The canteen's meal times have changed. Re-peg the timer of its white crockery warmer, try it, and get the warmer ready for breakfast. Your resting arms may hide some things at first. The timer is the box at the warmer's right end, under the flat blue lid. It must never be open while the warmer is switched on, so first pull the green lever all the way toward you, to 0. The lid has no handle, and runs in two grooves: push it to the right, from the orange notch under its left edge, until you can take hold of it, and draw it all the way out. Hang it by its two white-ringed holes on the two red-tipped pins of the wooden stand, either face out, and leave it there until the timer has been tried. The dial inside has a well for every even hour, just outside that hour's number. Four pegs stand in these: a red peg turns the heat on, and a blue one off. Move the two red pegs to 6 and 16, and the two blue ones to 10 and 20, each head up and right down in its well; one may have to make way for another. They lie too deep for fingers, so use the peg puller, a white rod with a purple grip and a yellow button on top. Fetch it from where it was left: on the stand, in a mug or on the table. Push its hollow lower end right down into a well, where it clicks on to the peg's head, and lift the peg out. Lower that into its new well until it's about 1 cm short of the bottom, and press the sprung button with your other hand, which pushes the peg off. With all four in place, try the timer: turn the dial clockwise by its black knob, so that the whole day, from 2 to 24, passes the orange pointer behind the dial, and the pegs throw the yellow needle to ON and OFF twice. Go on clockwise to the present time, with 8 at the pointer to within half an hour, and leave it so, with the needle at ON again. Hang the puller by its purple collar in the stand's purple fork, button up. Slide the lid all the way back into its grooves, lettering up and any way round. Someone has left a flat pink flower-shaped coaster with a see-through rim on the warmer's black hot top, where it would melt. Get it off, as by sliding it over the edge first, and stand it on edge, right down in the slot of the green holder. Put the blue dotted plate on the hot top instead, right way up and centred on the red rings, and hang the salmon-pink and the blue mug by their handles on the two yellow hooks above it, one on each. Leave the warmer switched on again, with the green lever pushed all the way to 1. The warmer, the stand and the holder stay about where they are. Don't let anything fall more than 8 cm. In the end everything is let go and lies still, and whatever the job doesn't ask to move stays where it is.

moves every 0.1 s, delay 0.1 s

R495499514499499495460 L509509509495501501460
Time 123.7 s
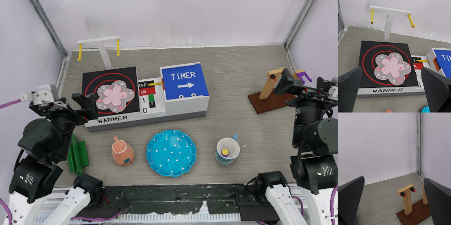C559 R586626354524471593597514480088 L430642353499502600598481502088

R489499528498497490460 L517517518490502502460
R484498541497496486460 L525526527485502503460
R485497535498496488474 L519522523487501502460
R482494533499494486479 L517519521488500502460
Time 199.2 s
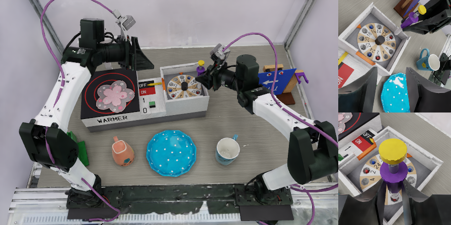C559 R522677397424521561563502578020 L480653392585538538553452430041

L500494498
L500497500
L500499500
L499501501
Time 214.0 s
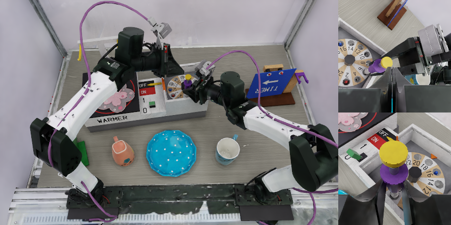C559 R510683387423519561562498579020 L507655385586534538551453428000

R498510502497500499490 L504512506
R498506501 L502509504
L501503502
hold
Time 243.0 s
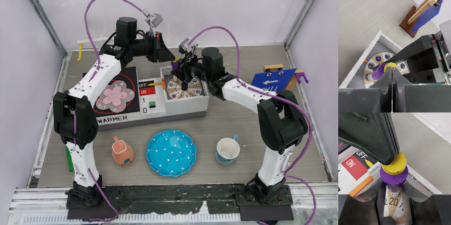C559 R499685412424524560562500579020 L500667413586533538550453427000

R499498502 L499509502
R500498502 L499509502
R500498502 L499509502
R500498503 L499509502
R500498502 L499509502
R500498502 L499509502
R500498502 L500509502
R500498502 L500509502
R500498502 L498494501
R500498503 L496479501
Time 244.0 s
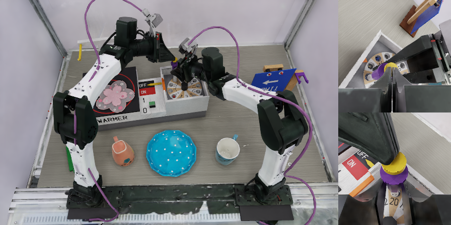C559 R499685412423524559561501579020 L500667412586534538550452428000

R500498503 L496478500
R502487504 L489465496
R503479503 L481454492504500498500
R505470503 L474449485505501497500
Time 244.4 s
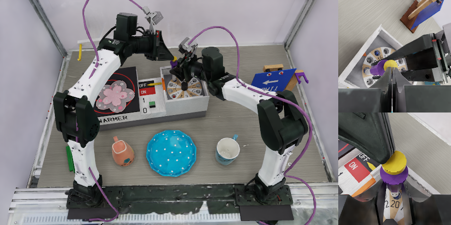C559 R498682412423521560561500579020 L497666411583542536554449433000

R507464502 L472444479508501495500
R509484499495502496490 L482442479512503494500
R522512500489501493490 L493437482516505492500
R533535504485501491490 L502440488518506491500
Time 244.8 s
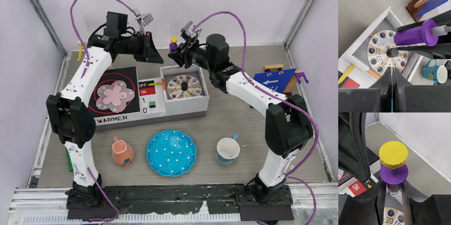C559 R498660413422506562561493579020 L489664407580548536559447440000

R535545506483501490490 L505448494517506491500
R535543506485501491490 L506452497517505491500
R528539500486499492490 L506452498517505491500
R523536497487498493490 L506451498517505490500
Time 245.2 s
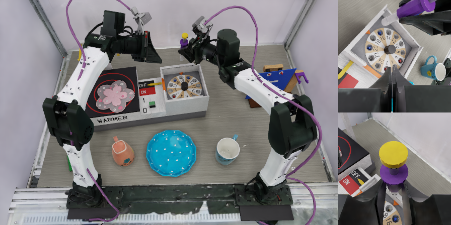C559 R509662418424510564564496577020 L488664406580548535559447439000

R516536494488498492490 L506452499517505491500
R511543494488498492490 L506458502516504492500
R507549494487498492490 L505470506513503494500
R505551494487499492490 L504483510509501496500
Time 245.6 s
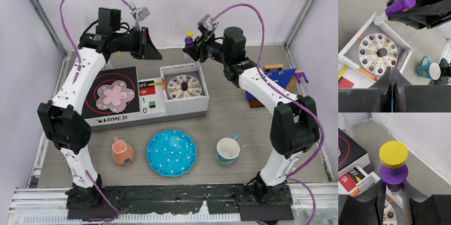C559 R511660418423509563563495578020 L489654403584540536553449432000

R505554495487499492490 L502492511506500498500
R506557496487500492490 L501496510504499499500
R506557496487500493490 L501499508
R506558497487500493490 L501503505
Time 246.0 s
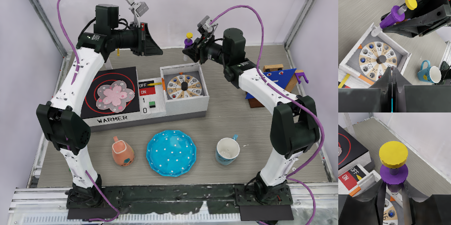C559 R511663417422510562562495578020 L490650405586535538551453428000

R505557497487500493490 L500506504
R505554497487500493490 L500508503
R506552498487500493490 L500508502
R506553497487500492490 L500507502
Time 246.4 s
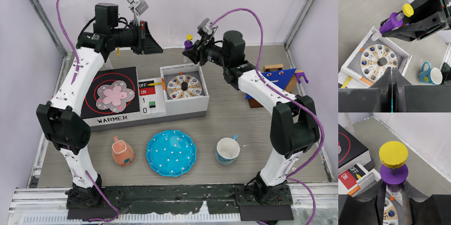C559 R511664417422509562562495578020 L490650405586535538551453428000

R506553497486500492490 L500505501
R506554497486500492490 L499503500
R505550498486500493490 L499502499
R504542498488500494490
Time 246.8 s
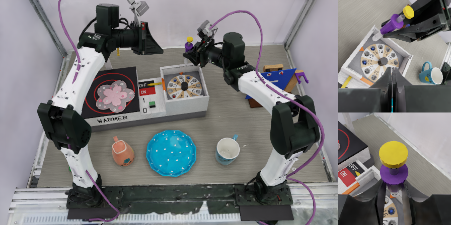C559 R512668417423513562562495578020 L490651406586535538551453428000

R502533498489500495490
R501521497492500497490
R500509497496500498490
R500501498
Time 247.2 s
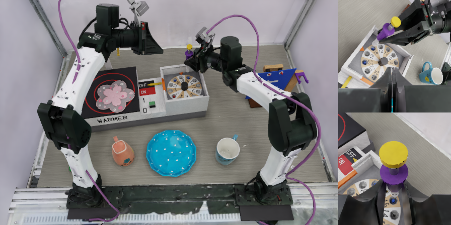C559 R512677416423522560562500579020 L490651406585535538551453428000

R499498499
R499496500
R499495500
R499495500
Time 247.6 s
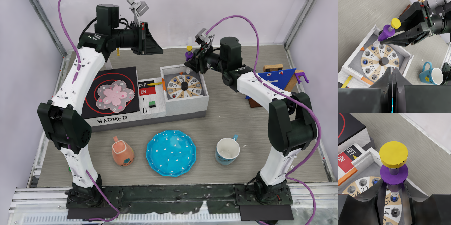C559 R513678416423523560562500579020 L490651406585536538552453429000

R499495500
R500496501
R500496501
R501496501
R500496501
R500496501
R500496501
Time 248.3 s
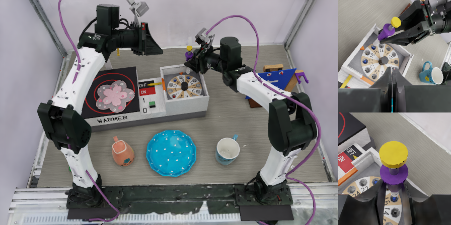C559 R513678416423523560562500579020 L490652406585536538552452429000

R500496501
R500496501
R501500499
R502503497
R502504497501500500490
R501507497
R501507498
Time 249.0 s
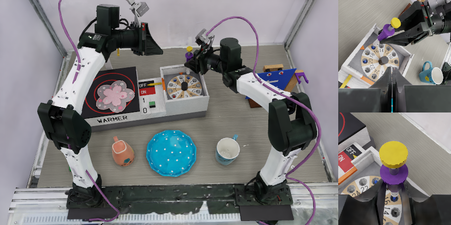C559 R513679416423523560562500579020 L490652406585536538552452429000

R501508498
R501511498
R501510498
R500507499
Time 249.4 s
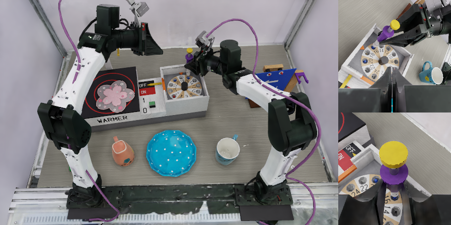C559 R513681415423522560562500579020 L490652406585536538552452429000

R500505500
R500505499
R500506499
R500506499
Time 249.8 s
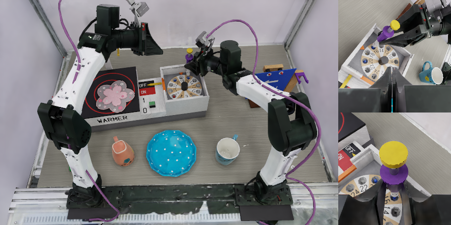C559 R513680416423521560562500579020 L490652406585536538552452429000

R500506499
R501504500
R500503500
R500502500
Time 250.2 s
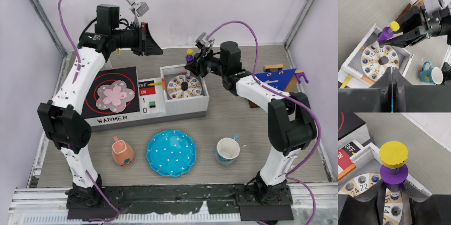C559 R513681415423522560562499579020 L490652406585536538552452429000

hold
R500502500
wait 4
R500504500
R500506499499499499490
R500509499
R500510499498499498490
R500513499
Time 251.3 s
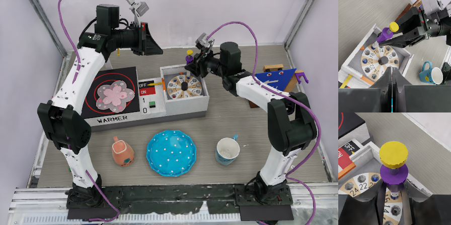C559 R513682415423522560562499579020 L490651406585536538552452429000

R500514500
R500513499
R500513500
R500511500
